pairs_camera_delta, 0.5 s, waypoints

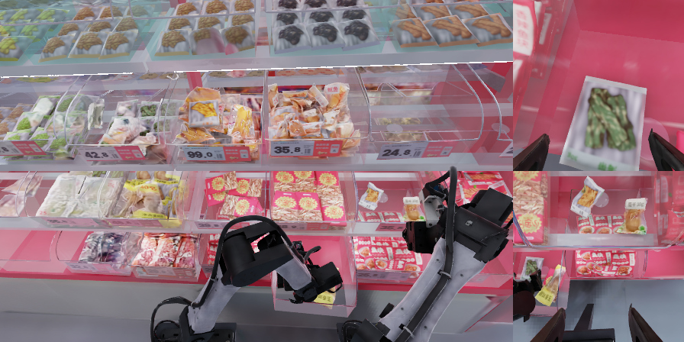R 388 153 673, 8 14 99, 100 0 -8, 55. L 130 339 953, -4 6 100, 100 -8 5, 91. Camera 750, -6 -74 -67

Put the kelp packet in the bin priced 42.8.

R: position x=+0 y=+0 z=+0 grip=-1 | L: position x=+7 y=+6 z=+14 rotation rx=-0.9 ry=+1.1 rz=+1.1 grip=+1
